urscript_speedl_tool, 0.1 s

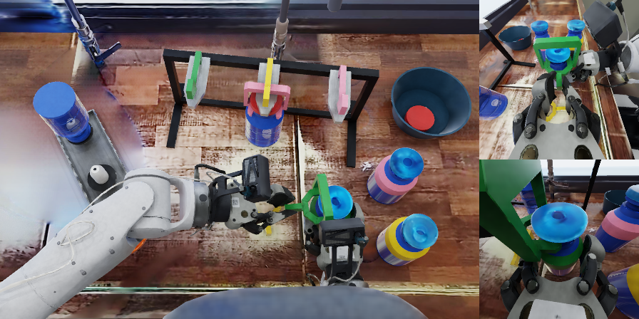R 167 818 240, -9 17 98, 100 0 9, 83. L 86 765 226, 96 28 7, 7 1 -100, 10. Camera 893, 0 92 38, 100 0 0

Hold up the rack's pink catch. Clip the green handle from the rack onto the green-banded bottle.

speedl(in_tool([0.000, 0.000, 0.000, 0.00, 0.00, 0.00]), a=5) # right
rq_move(97) # right
speedl(in_tool([0.008, -0.004, 0.024, 0.00, 0.00, 0.00]), a=5) # left
rq_move(255) # left
